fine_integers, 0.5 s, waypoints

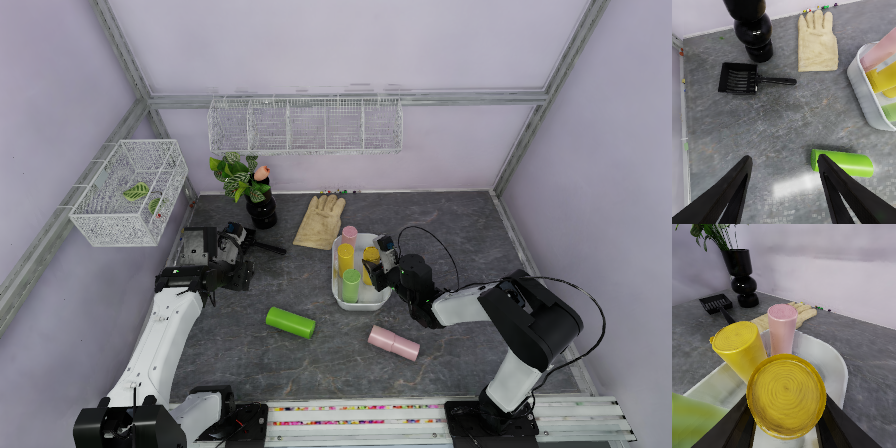R 379 -57 114, 80 51 -32, 54 -84 0, 44. L 305 288 184, 60 -13 -79, -24 -97 -3, 67. Camera -124 51 872, 64 -1 -77, -1 -100 0
37882,-5706,11369,-22242,-6498,-15979,4363,30458,28750,18403,28974,-3670,9980,6728

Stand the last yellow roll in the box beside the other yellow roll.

38209,-5556,11515,-21527,-6397,-16626,0,30443,28723,18377,28974,-3672,9968,6888
